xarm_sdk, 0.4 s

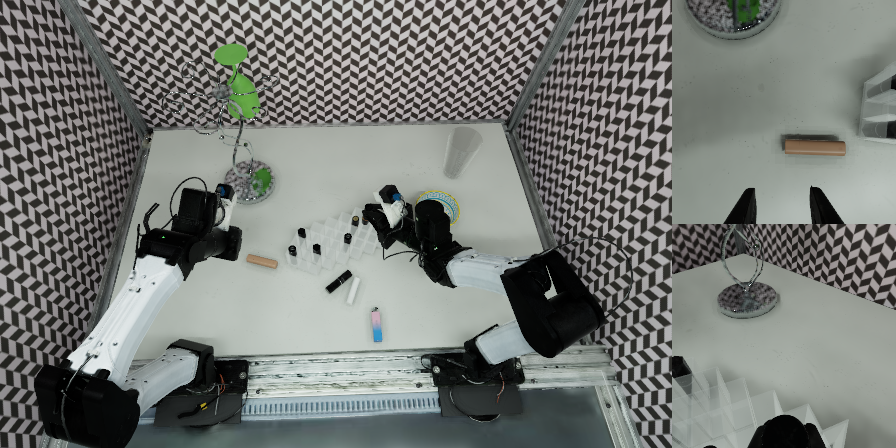R 340 -82 138, 68 67 -30, 70 -71 1, 19. L 266 234 162, 53 -14 -84, -25 -97 0, 30. Camera -155 16 933, 50 -2 -86, -3 -100 0
right.set_servo_cartesian([339.5, -82.0, 138.2, 179.0, -72.8, 45.4])
right.set_gripper_position(174)
left.set_servo_cartesian([266.2, 234.0, 162.4, 180.0, -33.4, -14.3])
left.set_gripper_position(278)

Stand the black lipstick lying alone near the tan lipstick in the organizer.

right.set_servo_cartesian([343.0, -78.2, 124.8, 176.2, -71.6, 49.0])
right.set_gripper_position(65)
left.set_servo_cartesian([266.3, 233.9, 162.6, 179.9, -33.4, -14.4])
left.set_gripper_position(275)
